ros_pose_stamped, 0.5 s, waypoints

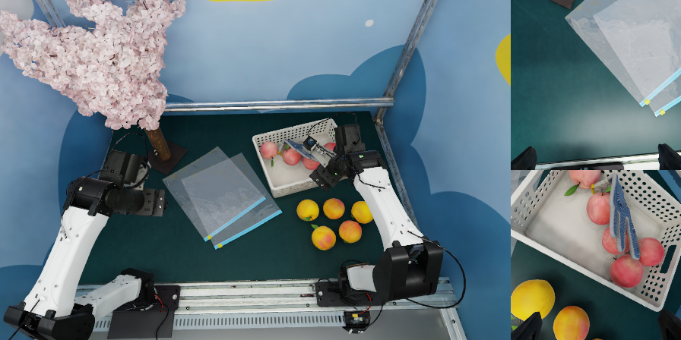R 326 -245 209, 54 16 -83, 66 -68 30, 90. L 197 266 242, 41 -4 -91, -9 -100 0, 91. Camera -194 -35 966, 56 0 -83, -2 -100 -2
right_pose: {position: {x: 0.3260, y: -0.2452, z: 0.2095}, orientation: {x: 0.870, y: 0.396, z: 0.292, w: 0.041}}
right_gripper: {position: 0.0904}
left_pose: {position: {x: 0.1972, y: 0.2658, z: 0.2423}, orientation: {x: 0.977, y: -0.042, z: 0.208, w: 0.010}}
left_gripper: {position: 0.0911}

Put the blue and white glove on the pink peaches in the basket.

right_pose: {position: {x: 0.3292, y: -0.2443, z: 0.2191}, orientation: {x: 0.867, y: 0.392, z: 0.302, w: 0.051}}
right_gripper: {position: 0.0912}
left_pose: {position: {x: 0.1972, y: 0.2659, z: 0.2425}, orientation: {x: 0.977, y: -0.042, z: 0.209, w: 0.011}}
left_gripper: {position: 0.0913}
